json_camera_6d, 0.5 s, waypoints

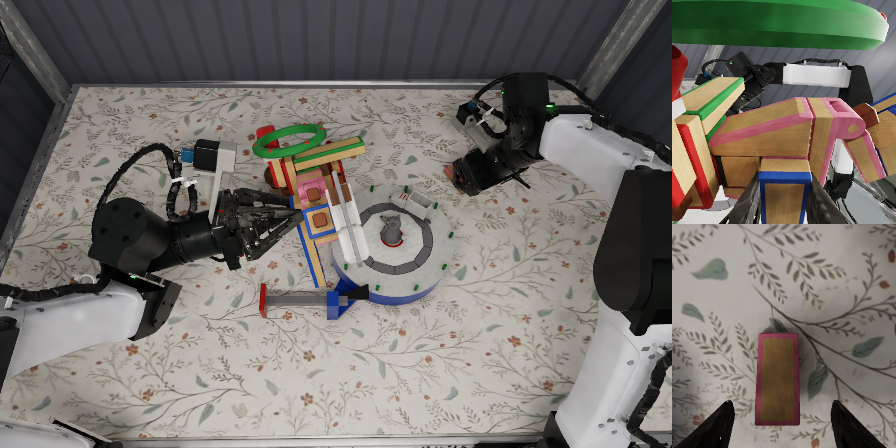R 254 -90 821, -18 15 97, 88 -41 23, 69. L -54 -16 552, 97 -26 2, 14 47 -87, 31. Camera 709, 2 -49 -87
{"right": {"position": [0.254, -0.090, 0.821], "rotation": [-0.435, -0.898, 0.063, 0.883, -0.411, 0.228], "gripper": 0.069}, "left": {"position": [-0.054, -0.016, 0.552], "rotation": [-0.218, -0.846, -0.487, 0.140, 0.466, -0.873], "gripper": 0.031}}

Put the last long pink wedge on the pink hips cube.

{"right": {"position": [0.248, -0.080, 0.842], "rotation": [-0.432, -0.898, 0.084, 0.882, -0.401, 0.247], "gripper": 0.068}, "left": {"position": [-0.054, -0.015, 0.551], "rotation": [-0.222, -0.842, -0.492, 0.139, 0.472, -0.870], "gripper": 0.000}}
